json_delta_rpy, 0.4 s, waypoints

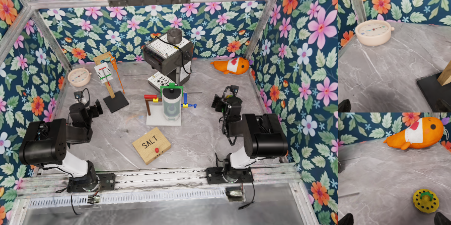R 363 -340 100, 93 -13 -35, -18 -98 -11, 85. L 373 355 97, 92 19 -34, 20 -98 -2, 91. Camera -188 -35 875, 53 -2 -85, -5 -100 -1

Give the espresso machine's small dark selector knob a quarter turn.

{"right": {"position": {"x": 37.2, "y": 53.3, "z": 50.0}, "rotation": {"roll": -2.4, "pitch": -8.8, "yaw": 17.5}, "grip": 0.77}, "left": {"position": {"x": -23.7, "y": 41.3, "z": 3.5}, "rotation": {"roll": -7.9, "pitch": 15.0, "yaw": 6.9}}}
